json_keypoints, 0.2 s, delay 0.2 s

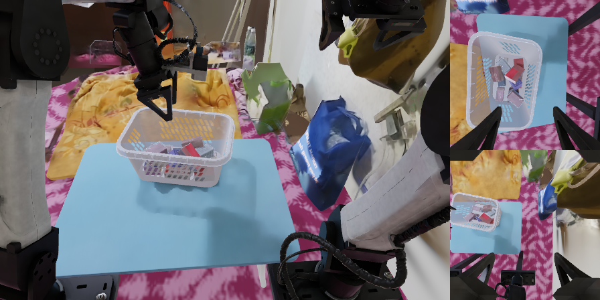R 269 -271 410, 45 1 -89, 0 -100 0, 94. L 350 49 234, -15 -31 -94, -99 6 13, 77. Camera -166 -11 576, 73 -10 -67, -9 -99 5
{"right": {"points": [214.9, -272.0, 517.4, 268.7, -214.3, 410.5, 269.2, -328.3, 410.1]}, "left": {"points": [367.6, 85.6, 347.0, 301.8, 51.7, 240.8, 398.1, 45.7, 227.7]}}

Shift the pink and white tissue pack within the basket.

{"left": {"points": [401.9, 14.4, 266.2, 320.1, 21.3, 166.3, 399.7, -28.7, 144.3]}}
